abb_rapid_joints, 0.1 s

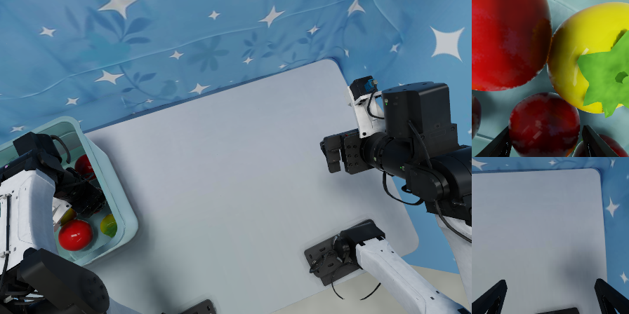R joints -9 57 70 -74 0 0, 217 -264 244, 48 -7 -87, -15 -99 0, 94. L joints 9 121 92 -63 -6 -110, 386 312 41, -4 11 -99, 87 48 2, 72. Camera 149 4 754, 24 -11 -96, -42 -91 0
T_ROB_R: MoveAbsJ [-8.6,56.8,70.2,-74.2,0.1,-0.4], vmax, fine, tool0;
T_ROB_R: g_MoveTo 94.3;
T_ROB_L: MoveAbsJ [9.3,120.7,92.2,-62.8,-6.2,-110.2], vmax, fine, tool0;
T_ROB_L: g_MoveTo 71.8;

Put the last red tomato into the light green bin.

T_ROB_R: g_MoveTo 94.1;
T_ROB_L: MoveAbsJ [9.5,116.0,101.7,-75.1,-5.9,-111.3], vmax, fine, tool0;
T_ROB_L: g_MoveTo 71.4;
